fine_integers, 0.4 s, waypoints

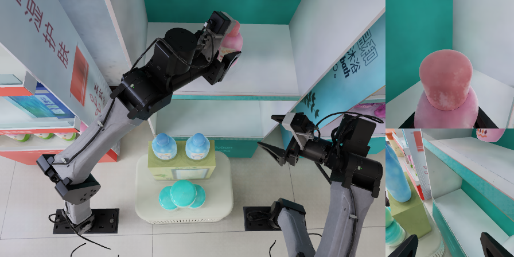R 208 -228 328, 51 78 -35, 85 -53 6, 79. L 373 -112 450, 62 -74 -25, -77 -64 1, 56. Camera -11 -11 955, 34 -3 -94, -1 -100 3
20782,-22817,32806,-19293,-11219,-13794,7915,37311,-11184,44986,19436,-9029,14947,5567

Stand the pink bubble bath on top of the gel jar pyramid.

19999,-23325,32572,-18342,-10543,-13825,7812,37311,-11184,44986,19442,-9008,15006,3273
